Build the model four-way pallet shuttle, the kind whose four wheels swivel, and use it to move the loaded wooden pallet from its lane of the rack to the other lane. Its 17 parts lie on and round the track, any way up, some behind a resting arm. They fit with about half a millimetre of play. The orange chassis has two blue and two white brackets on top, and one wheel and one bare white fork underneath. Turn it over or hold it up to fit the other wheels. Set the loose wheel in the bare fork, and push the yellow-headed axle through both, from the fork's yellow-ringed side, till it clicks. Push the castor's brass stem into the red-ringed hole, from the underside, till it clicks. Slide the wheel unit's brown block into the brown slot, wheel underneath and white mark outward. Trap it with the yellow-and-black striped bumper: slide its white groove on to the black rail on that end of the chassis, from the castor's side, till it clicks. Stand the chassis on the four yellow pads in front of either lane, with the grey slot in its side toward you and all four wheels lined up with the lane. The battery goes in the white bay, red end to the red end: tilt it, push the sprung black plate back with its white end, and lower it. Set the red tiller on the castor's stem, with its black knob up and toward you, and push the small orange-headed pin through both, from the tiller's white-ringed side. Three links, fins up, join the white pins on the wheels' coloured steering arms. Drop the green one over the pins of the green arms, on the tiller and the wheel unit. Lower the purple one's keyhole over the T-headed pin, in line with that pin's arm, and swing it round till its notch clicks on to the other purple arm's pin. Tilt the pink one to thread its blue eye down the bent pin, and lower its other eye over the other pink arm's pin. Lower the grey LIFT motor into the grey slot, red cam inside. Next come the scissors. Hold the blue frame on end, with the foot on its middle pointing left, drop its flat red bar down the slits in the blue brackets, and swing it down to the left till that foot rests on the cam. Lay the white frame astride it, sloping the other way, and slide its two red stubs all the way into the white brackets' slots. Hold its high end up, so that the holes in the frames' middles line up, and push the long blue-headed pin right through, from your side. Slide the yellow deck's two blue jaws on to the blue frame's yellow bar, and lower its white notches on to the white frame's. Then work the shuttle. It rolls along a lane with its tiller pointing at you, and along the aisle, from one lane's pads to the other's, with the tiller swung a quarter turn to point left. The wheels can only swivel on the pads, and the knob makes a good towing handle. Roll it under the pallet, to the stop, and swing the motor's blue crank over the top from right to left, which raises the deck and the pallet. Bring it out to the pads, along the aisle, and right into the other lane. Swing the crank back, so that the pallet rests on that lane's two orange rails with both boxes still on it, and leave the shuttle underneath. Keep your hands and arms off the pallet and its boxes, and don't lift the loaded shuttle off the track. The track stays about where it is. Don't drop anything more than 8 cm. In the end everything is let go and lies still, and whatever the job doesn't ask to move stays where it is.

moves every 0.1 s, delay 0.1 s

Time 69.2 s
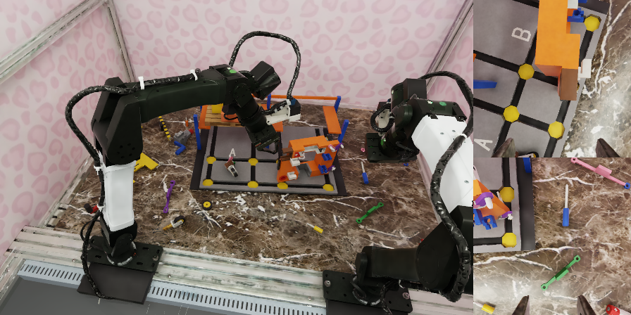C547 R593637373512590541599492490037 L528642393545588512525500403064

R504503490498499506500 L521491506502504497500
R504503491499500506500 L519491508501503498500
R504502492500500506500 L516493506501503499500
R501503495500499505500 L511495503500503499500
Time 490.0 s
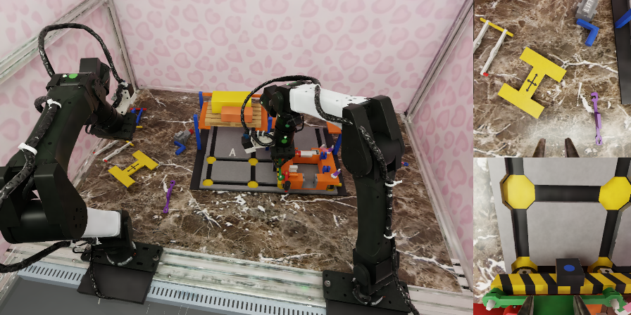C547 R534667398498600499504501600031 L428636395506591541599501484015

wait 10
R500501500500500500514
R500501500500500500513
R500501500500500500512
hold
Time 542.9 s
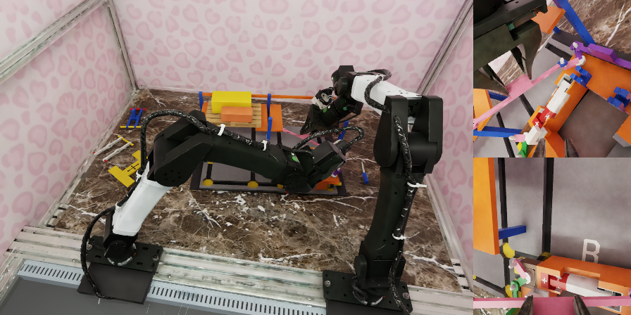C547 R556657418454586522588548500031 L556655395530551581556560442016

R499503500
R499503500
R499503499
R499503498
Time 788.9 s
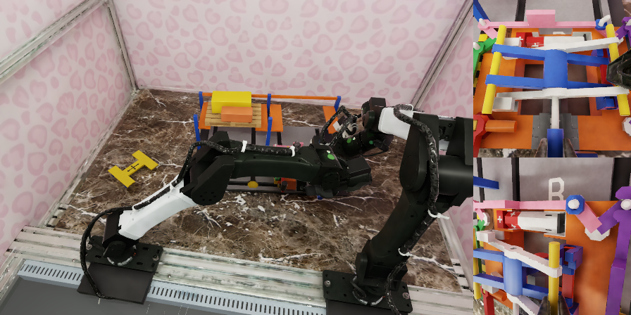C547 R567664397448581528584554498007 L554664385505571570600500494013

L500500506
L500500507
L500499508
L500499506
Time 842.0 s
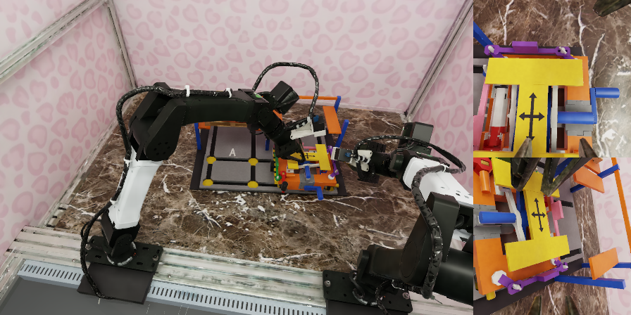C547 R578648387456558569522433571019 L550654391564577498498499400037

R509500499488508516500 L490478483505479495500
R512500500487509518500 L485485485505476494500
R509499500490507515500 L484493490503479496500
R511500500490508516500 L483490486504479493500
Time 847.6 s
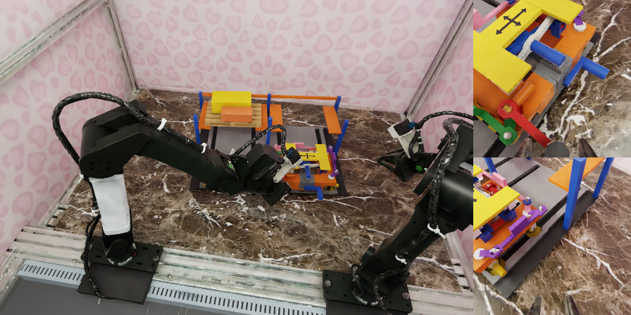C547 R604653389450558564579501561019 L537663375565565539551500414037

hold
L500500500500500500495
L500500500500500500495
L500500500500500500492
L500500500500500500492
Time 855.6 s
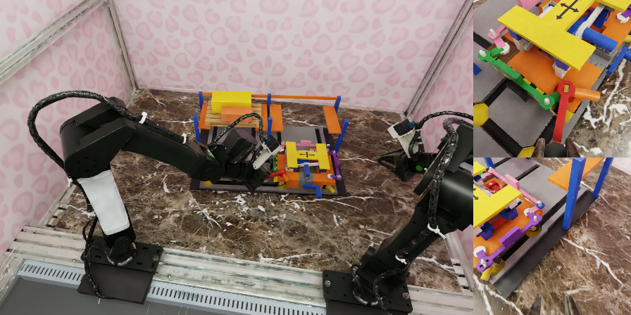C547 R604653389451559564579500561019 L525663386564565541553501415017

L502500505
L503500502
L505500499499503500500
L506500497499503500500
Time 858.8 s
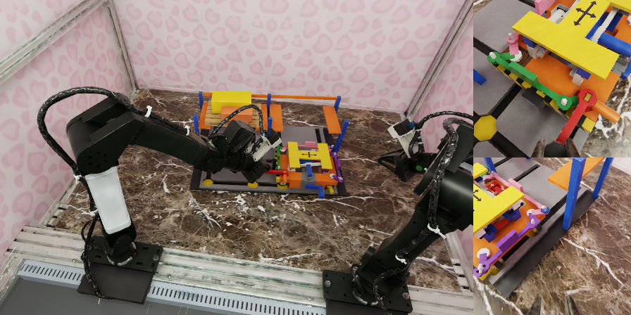C547 R604653389451559564579500561019 L526663392566565537550499413017

L498500503
L498500502
L499500502
L499500502
L499500502
L499500502
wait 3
L498500498
L497500495
L497500492
L496500490
L493501491
L490501493
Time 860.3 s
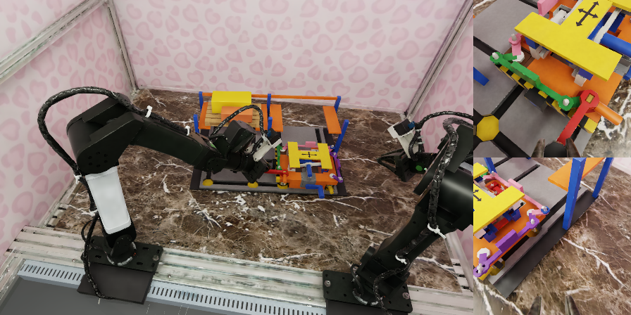C547 R604653389451559564579500561019 L526663392565565539551501414017

L488501493
L486501493
L484501494
L485501495
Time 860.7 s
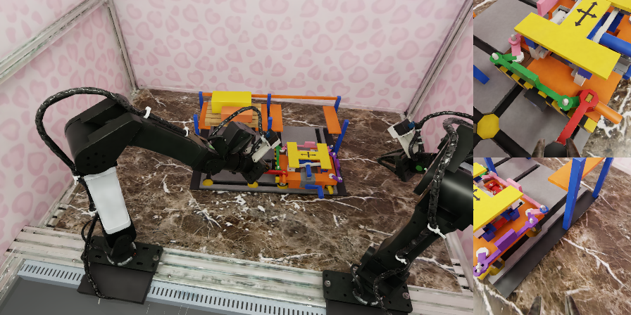C547 R604653389451559564579500561019 L525663392566564539551501414017

L484501496
L484501495
L487501494
L490501494
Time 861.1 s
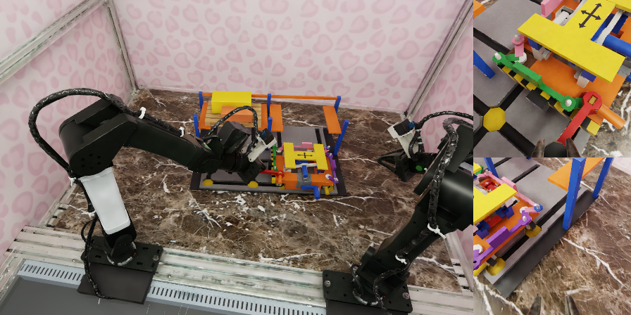C547 R604653389451559564579500561019 L522663392565565540552501414017

L493501493
L493501493
L493501493
L493501493
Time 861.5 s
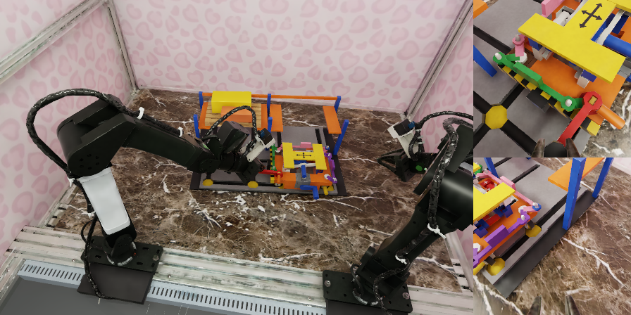C547 R604653389451559564579500561019 L521663392565565540552501414017

L495501494
L499501494
L502501494
L502501494
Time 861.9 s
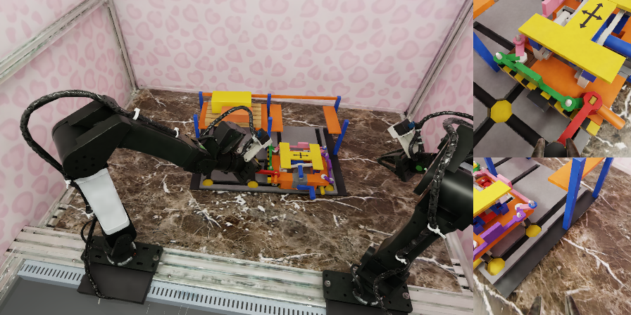C547 R604653389451559564579500561019 L519663392564565541552502415017

L502501494
L502501495
L502501496
L501501497
L501501498
hold
L493501499
L485501498
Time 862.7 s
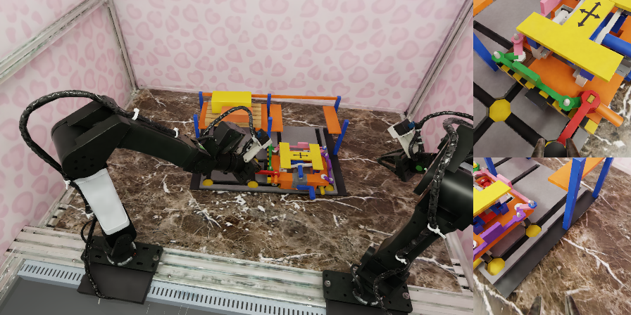C547 R604653389451559564579500561019 L519663392565565540552501414017

L476501499
L472501502
L470501504
L471500504
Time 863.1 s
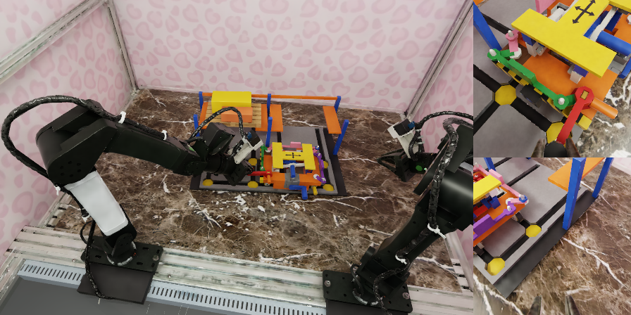C547 R604653389451559564579500561019 L512663390565565539552499414017

L471501503
L472500502
L472501502
L471500502
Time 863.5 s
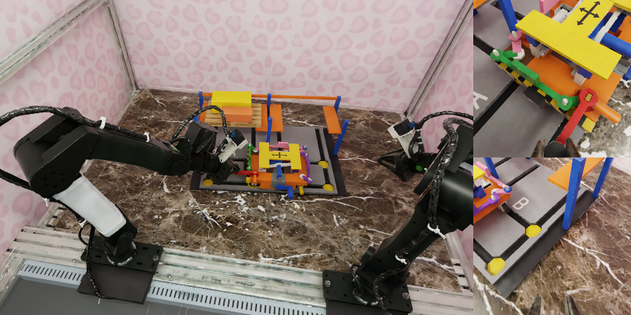C547 R604653389451559564579500561019 L502663391565565540553499415017

L471500503
L471500503502502501500
L472500502502502501500
L473500502502503501500
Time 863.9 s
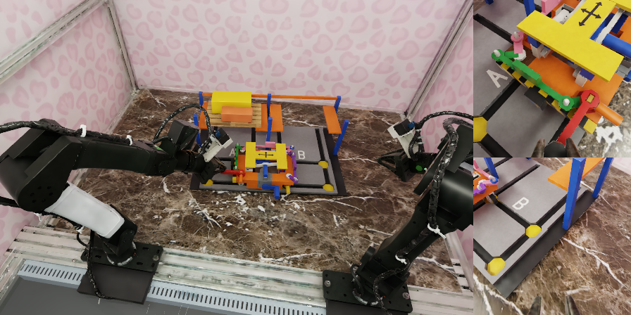C547 R604653389451559564579500561019 L491663392564565540553499415017

L473501501501503501500
L472501501501503501500
L472501500501503501500
L473501500501504501500
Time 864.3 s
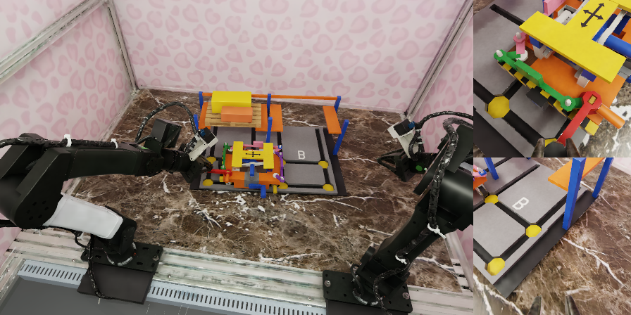C547 R604653389451559564579500561019 L481663393564565541554500416017

L475501499501504501500
L479501498501505500500
L484501497501505500500
L492501497500505500500
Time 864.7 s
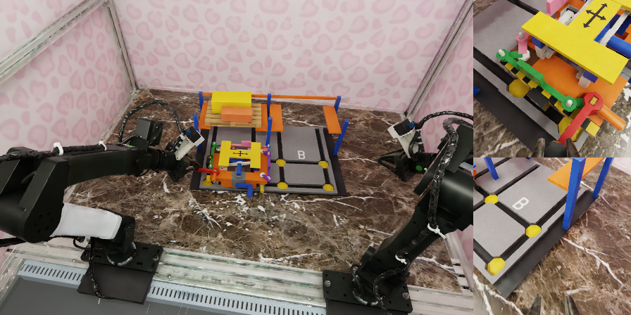C547 R604653389451559564579500561019 L472663394563565542555501416017

L495501496500505500500
L494501497499504500500
L492501498
L492501499
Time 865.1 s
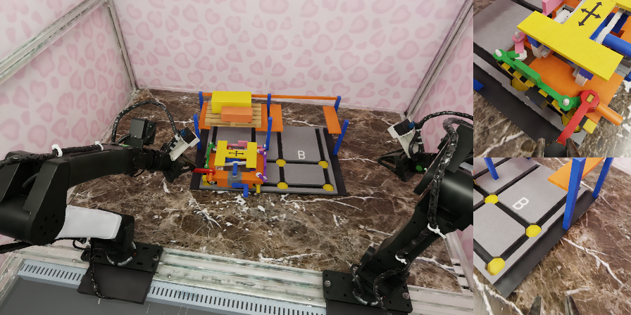C547 R604653389451559564579500561019 L469663393564565541553501415017

L492501499
L492501499
L493501499
L496501499
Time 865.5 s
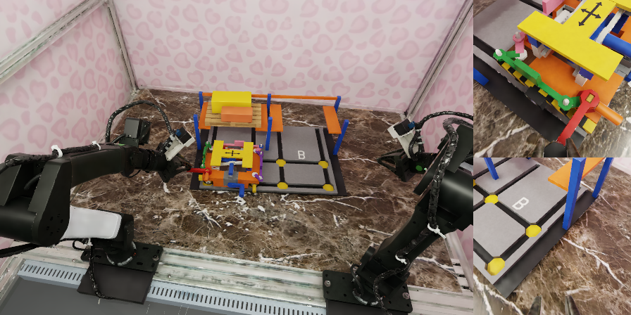C547 R604653389451559564579500561019 L467663394564564541553501415017

L499501498
hold
hold
hold
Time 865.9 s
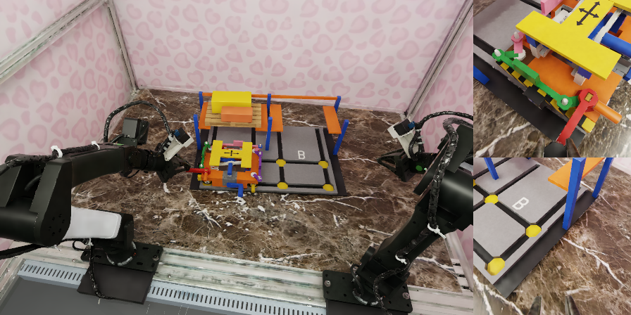C547 R604653389451559564579500561019 L466663393565564541552501415017

hold
hold
hold
hold
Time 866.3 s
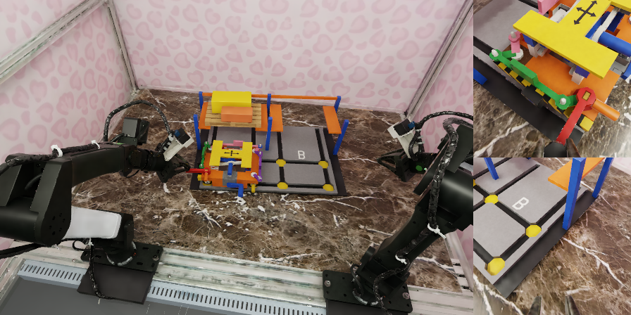C547 R604653389451559564579500561019 L466663393565565539551501414017

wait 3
L498500496
L498500492
L497500490
L498501491
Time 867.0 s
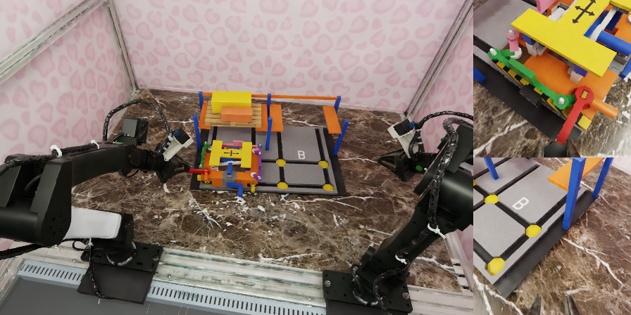C547 R604653389451559564579500561019 L466663392565566539551500414017

L500501491
L502501490
L503501489
L503501489501500499500
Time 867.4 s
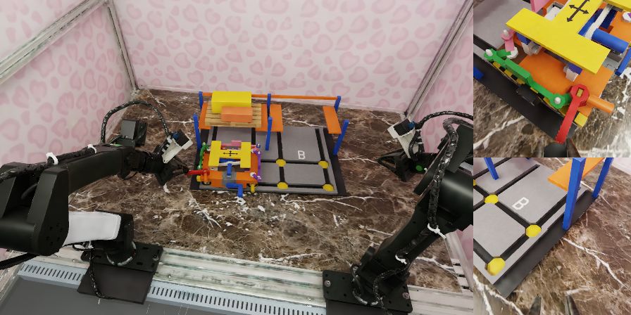C547 R604653389451559564579500561019 L466663390565566539551501414017

L502502492
L502502495
L501502497
L501501497
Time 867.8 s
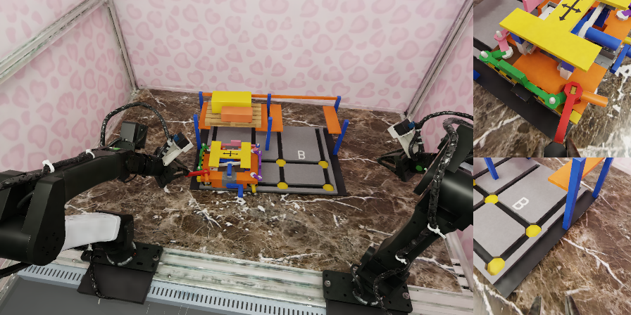C547 R604653389451559564579500561019 L466663388565565539550502414017

L501501497
L501501497
L501501498
hold
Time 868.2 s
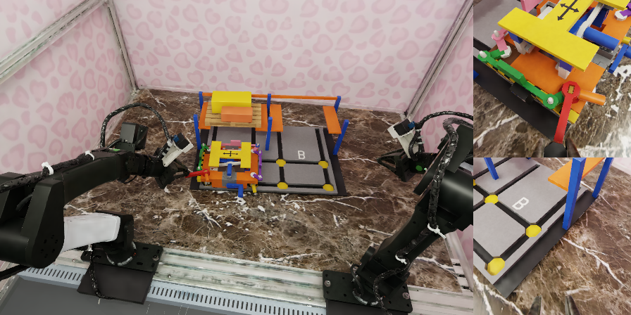C547 R604653389451559564579500561019 L466663388565565539551501414017

hold
hold
L502501497
L503500494
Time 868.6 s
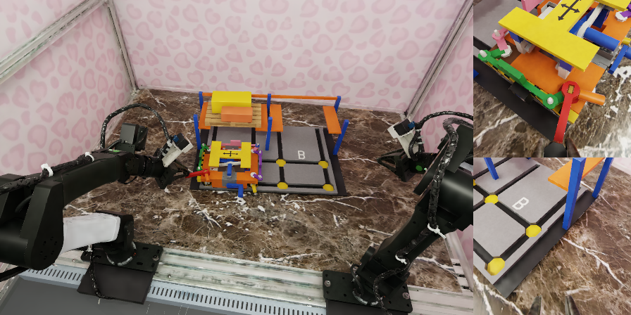C547 R604653389451559564579500561019 L466663388565565540551501414017

L504500492
L504500491
L505501491
L506501490
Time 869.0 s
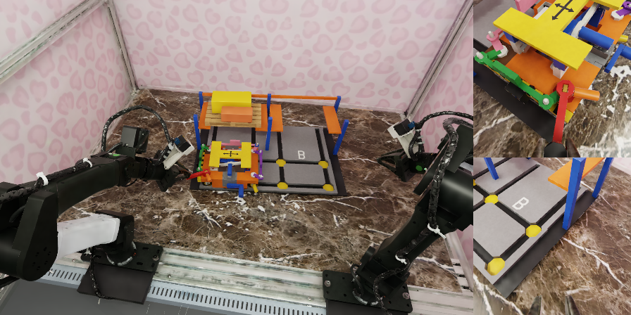C547 R604653389451559564579500561019 L467663386565565541552503414017

L505501492
L503500494
L502500497
L502501497
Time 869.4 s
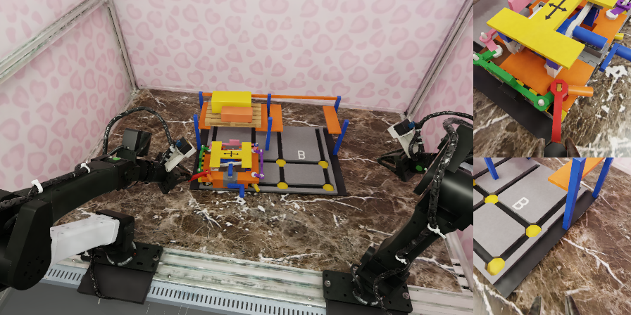C547 R604653389451559564579500561019 L468663384564565541552503415017

L502501497
L502501497
L502500497
L501500497
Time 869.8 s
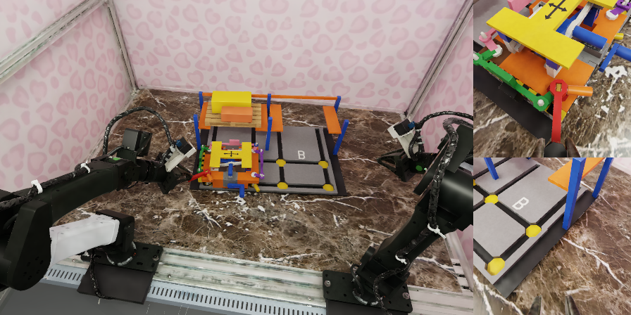C547 R604653389451559564579500561019 L468663384564565541552502415017

L501501497
L501500498
L501500498
L501500498
L501500498
L501500498
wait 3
L503500496
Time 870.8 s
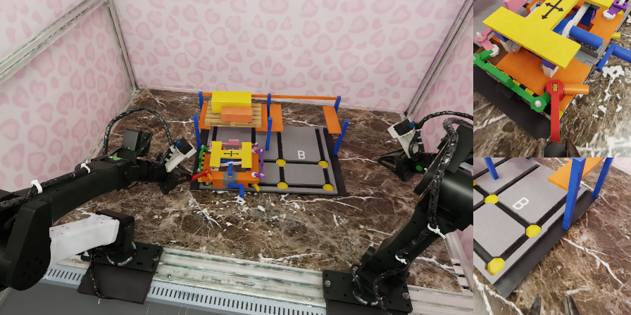C547 R604653389451559564579500561019 L469663384565565540551502414017

L505500494
L505500494
L504500497
L504501499
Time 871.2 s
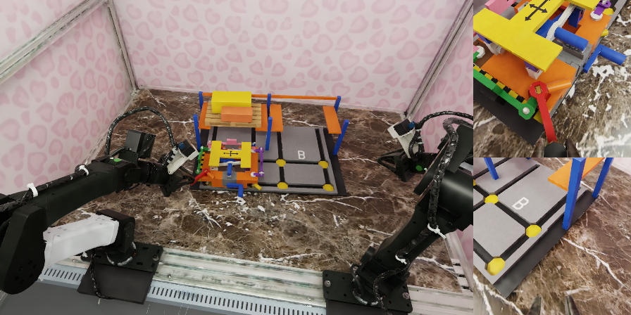C547 R604653389451559564579500561019 L471663381566565538549500413017

L505501498
L504501500
L502501502501497499500
L500501503
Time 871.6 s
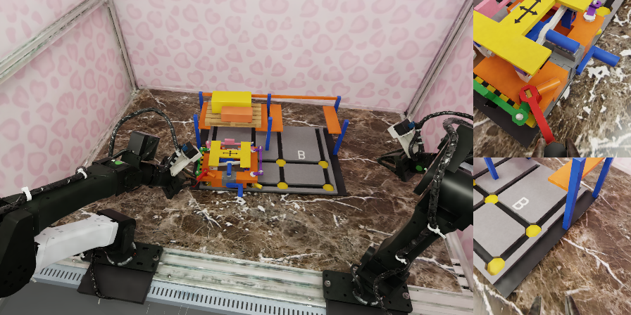C547 R604653389451559564579500561019 L472663379565566538549501413017

L500500503
L499500503
L499501503
L499501503
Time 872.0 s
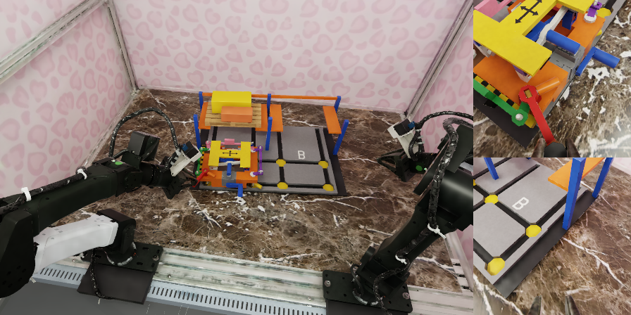C547 R604653389451559564579500561019 L473663379565565538550500414017

L500500503
L500498503
L500498503
L500498503
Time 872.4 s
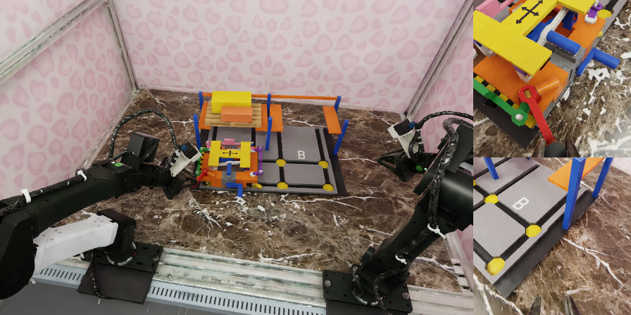C547 R604653389451559564579500561019 L473663379566565539551500414017

L500498503
L500499502
L500499502
L500498502
L500498502
L500498502
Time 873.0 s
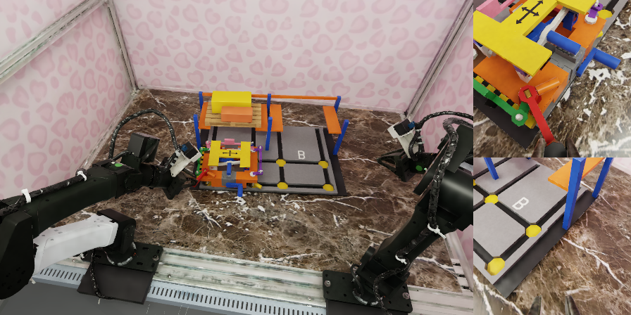C547 R604653389451559564579500561019 L473663380565565539551500414017

L500498502
L500498502
L500498502
L500498502
L500498501
L500498501
L500498501
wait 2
L504498499
L507499498
L509499497
L509499497
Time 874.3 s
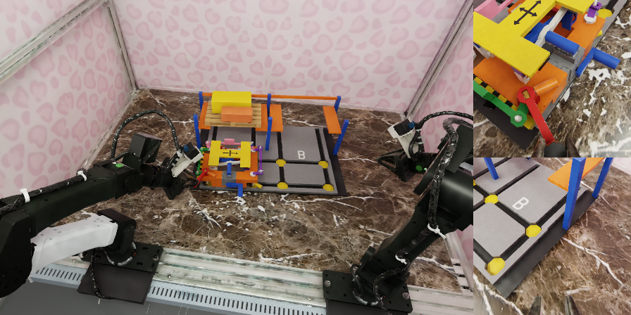C547 R604653389451559564579500561019 L473663379565565540551502414017

L510498497
L510498497
L509498498
L507498499
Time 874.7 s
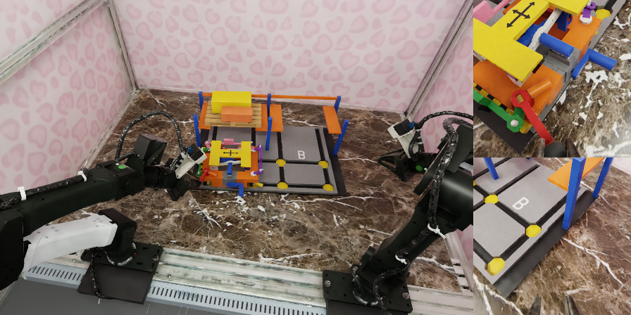C547 R604653389451559564579500561019 L476663378564566540551503414017

L506498499
L504498499
L504498499
L504498499
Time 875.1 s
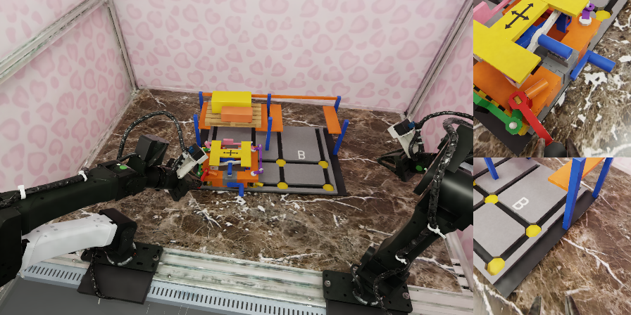C547 R604653389451559564579500561019 L476663378564566541552502415017

L504498499
L504498499
L503498500
L502498500
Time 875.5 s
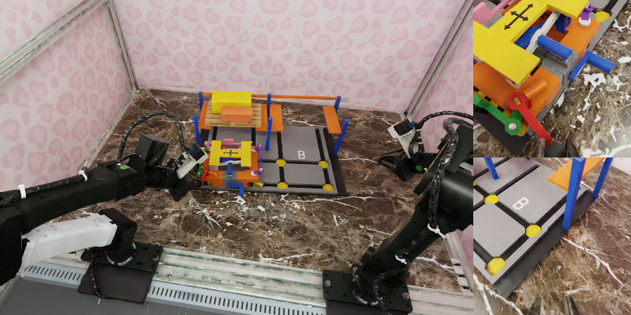C547 R604653389451559564579500561019 L477663378564565540552502415017

L502498500
L502498500
L502498500
L501498500
hold
